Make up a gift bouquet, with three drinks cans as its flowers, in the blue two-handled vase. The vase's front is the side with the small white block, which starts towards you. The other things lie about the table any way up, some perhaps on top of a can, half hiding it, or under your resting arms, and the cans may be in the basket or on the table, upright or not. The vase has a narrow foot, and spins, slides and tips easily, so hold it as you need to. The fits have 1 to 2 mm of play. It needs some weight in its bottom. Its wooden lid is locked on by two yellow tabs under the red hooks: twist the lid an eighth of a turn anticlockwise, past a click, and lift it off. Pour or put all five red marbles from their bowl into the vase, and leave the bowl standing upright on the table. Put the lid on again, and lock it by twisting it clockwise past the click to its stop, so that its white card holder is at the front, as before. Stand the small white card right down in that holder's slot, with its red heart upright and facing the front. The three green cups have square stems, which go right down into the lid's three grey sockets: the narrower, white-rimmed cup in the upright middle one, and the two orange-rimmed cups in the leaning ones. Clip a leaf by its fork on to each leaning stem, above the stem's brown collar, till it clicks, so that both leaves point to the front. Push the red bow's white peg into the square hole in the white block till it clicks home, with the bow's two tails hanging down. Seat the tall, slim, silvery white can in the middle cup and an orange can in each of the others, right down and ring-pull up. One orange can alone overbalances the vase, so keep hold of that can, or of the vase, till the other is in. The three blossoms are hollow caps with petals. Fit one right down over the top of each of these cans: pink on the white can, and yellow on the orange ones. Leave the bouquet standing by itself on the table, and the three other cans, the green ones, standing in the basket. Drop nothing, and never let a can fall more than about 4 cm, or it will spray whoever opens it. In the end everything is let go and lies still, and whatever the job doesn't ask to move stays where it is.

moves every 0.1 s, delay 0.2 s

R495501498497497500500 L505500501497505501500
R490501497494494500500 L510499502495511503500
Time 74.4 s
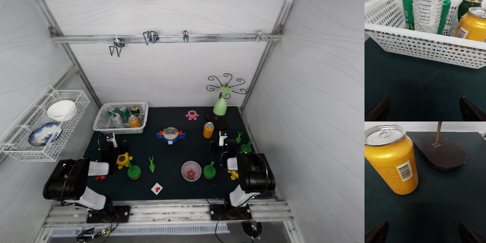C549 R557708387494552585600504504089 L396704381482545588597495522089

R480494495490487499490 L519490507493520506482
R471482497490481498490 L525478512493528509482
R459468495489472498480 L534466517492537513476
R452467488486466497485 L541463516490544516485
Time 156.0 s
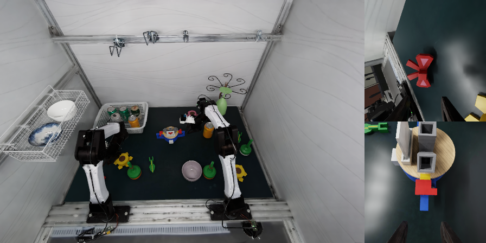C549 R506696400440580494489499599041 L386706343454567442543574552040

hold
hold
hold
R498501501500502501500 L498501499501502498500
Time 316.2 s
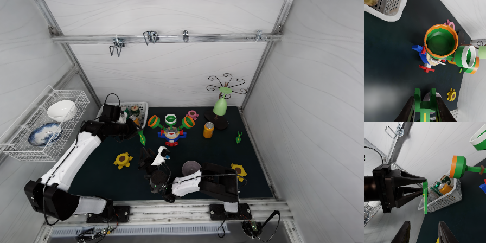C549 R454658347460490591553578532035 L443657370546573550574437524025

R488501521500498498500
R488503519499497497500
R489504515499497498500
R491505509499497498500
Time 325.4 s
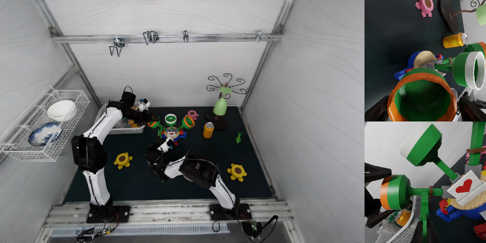C549 R465680379501502600563578498004 L457670396569569522572437473088

L502506505
L501506504
L500507503
L499507503
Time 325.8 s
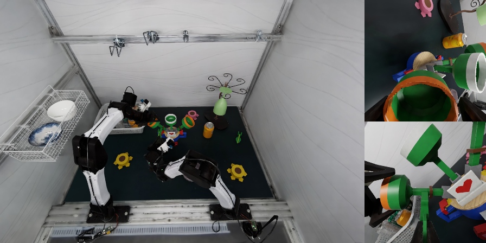C549 R465680379501502600563578498004 L458670397569569523572437472088

L499507503
L499506503
L499506503
L499506502499500502460
L499505502499500501460
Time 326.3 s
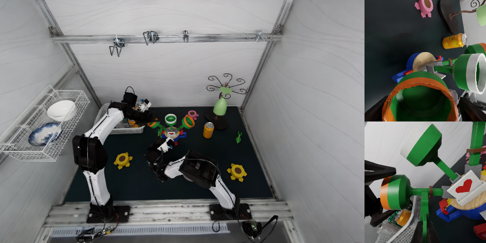C549 R465680379501502600563578498004 L458671397569569523573437472088

L500503501499500501460
L500503501499500501460
L500503501499500501460
L499503500
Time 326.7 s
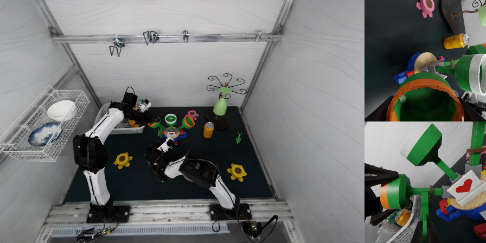C549 R465680379501502600563578498004 L458671397568569523573437473075

L499503499
L499503499
L500503499
L500503499
L499502499
L499502499
L500502499
R500499501 L500502499
R501499502 L500502499
R501499503501501500497 L500502499
R501499504 L500502499
R500498504 L500502499
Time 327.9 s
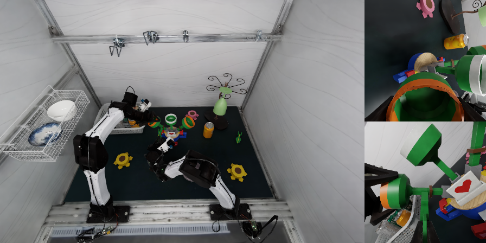C549 R466680379502502600563578498004 L458671397568569523573437473075

R500500504500501500497 L500502499
R499500504
R499500504
R498500503
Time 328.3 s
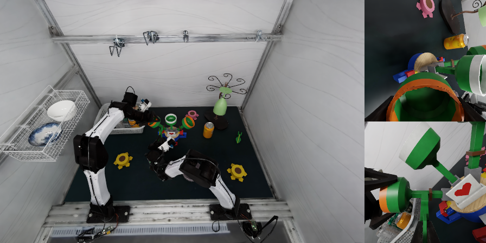C549 R467679380503501600562578498003 L458671397568569523573437473075

R497500503 L500502499
R496500502
R496500502
R497500501
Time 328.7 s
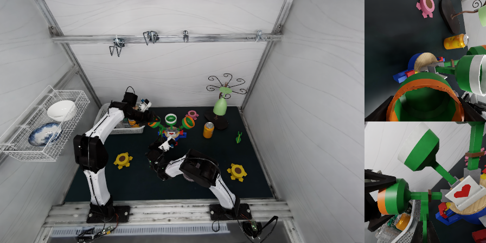C549 R467679381503501600562579497004 L458671397568569523573437473075

R498502501
R499503500 L500502499
R499503500
R499503500 L500502499
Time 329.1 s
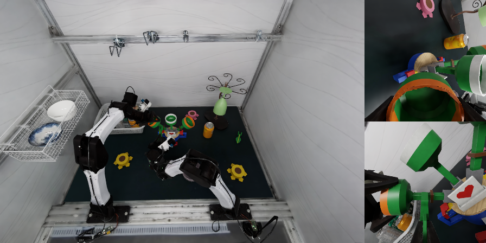C549 R467678381503501600562579498004 L458671397568569523573437473075

R499503500
R500503500
R500502500
hold
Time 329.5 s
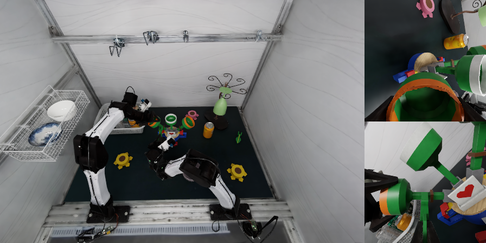C549 R466679381503501600562578497003 L458671397568569523573437473075

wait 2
R500500501
R500501502500501500497 L500502499
R500501504
R500501505
R500500505501501501497
R500499505
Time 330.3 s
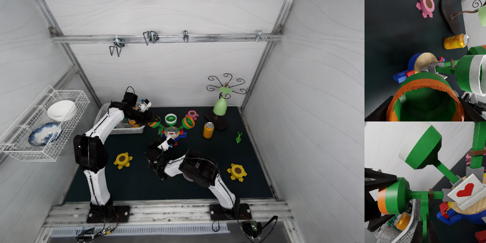C549 R466679382503501600562578497004 L458671397568569523573437473075

R500499503
R500498502
R500498501
R500498501
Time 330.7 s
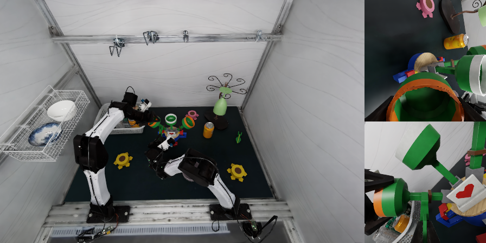C549 R466680383504501600562578496004 L458671397568569523573437473075

R500498501
R500498501
R500498501
R500498501
R500498501
R500498501
R500498501
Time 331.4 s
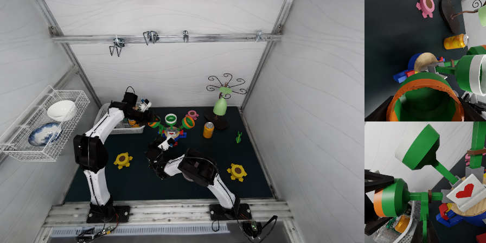C549 R466680383504501600562579497003 L458671397568569523573437473075

R500498501 L500502499
hold
hold
L500502499
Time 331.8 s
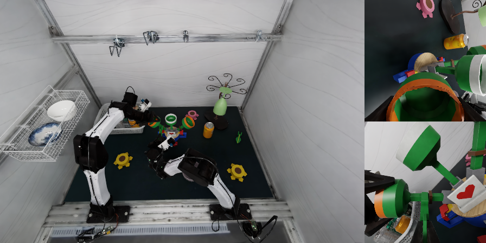C549 R466679383505500600562579497003 L458671398568569523573437472075

L500502499
R499499502
R499498502
R499498503
R499498505 L500502496498501500490
R500498507500501500497 L501503493497501500490
R502498512 L502505488495502499490
R504498514 L503507484492502499490
R506499513 L503508481491502499490
R505500511500502500497 L503508480490502499490
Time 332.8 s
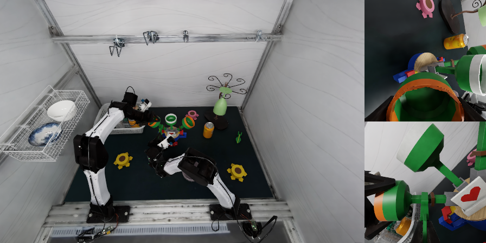C549 R466679386504500600561579498004 L458671398568569523573437472075

R505501507 L503508480490502499490
R505500505500503500497 L503508480490502499490
R506501504500503500497 L503508480490502499490
R506501504 L503508480490502499490
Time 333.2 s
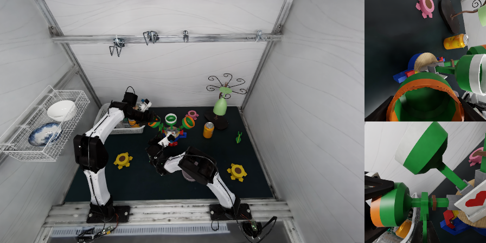C549 R466679387504500600561579498004 L458671398568569523573438472075

R504501503 L502507484492501499490
R502501501499502500497 L501506487493501500490
R501501500 L500505490495500500490
R501502499499501499497 L499504493496500500490
R500502498 L498503495497500500490
R499502497 L497503498498499500490
R500502498 L497503498
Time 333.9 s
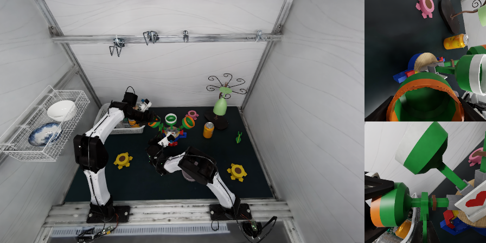C549 R466679387504500600561579497003 L458671398568569523573438472075

R500502498 L497502499499499500490
R499502498 L496502500
R499502498 L496502500
R499502498 L497502500
R499502498 L497502499
R499502498 L497502499
R500502498 L497502499
R501502499 L497502499
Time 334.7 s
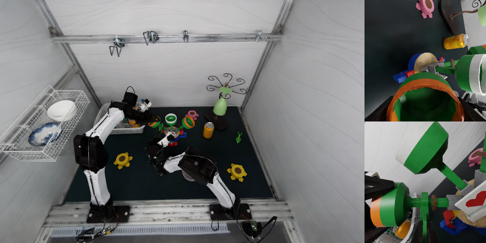C549 R466679387505500600562579497004 L458671398568569523573437472075

R501502499 L497502499
R501502499 L497502499
R501502499 L497502499
R501502499 L498502499
L499502499
L499502499
R501501500500500500519 L499502499
R501501500500500500519 L499502499
R500501499500500500514 L499502499
L499502499
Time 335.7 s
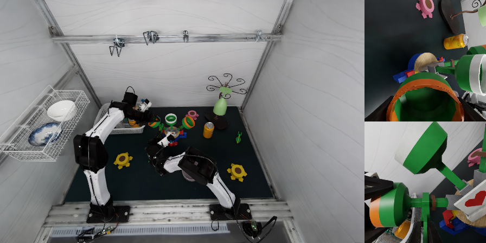C549 R466679387505501600562579496021 L458671398568569523573437472075

L499502499
L499502499
R502498496501500501500 L499502499
R505495492501501502500 L499502499
R506495485501502502500 L499502499
R505493479501502503500 L499502499
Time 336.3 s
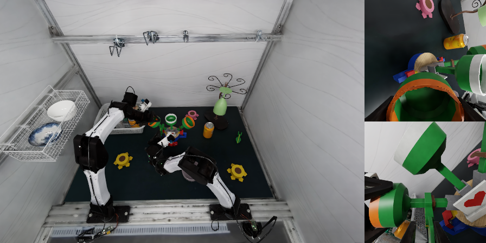C549 R467679387506501600562578496021 L458671398568569523573437472075

R503489474502502504500 L499502499
R503485471502502504500 L499502499
R506481474502503503500 L499502499
R510478478501503500500 L499502499
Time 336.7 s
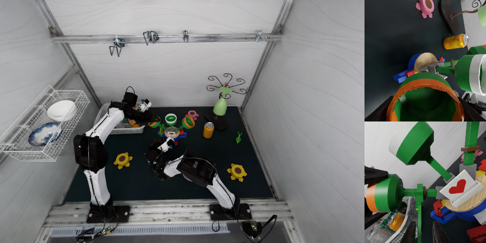C549 R466684379506502600564576494021 L458671398569569523573437472075

R521472489500507497500 L499502499
R530470497499510494500 L499502499
R533467500498511489500 L499502499
R534468499496510485500 L499502499
